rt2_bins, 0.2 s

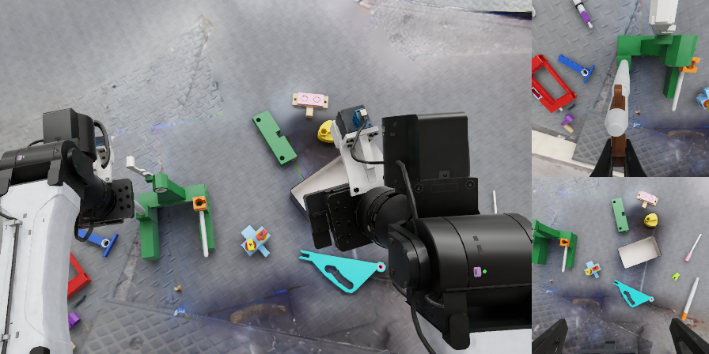R 274 -210 416, 47 0 -88, -1 -100 -1, 95. L 408 145 241, 6 6 -100, -11 -99 -7, 11. Camera 165 -64 875, 34 -10 -93, -29 -96 0

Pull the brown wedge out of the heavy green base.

0 128 128 128 128 128 128 0 121 129 126 128 128 128 255
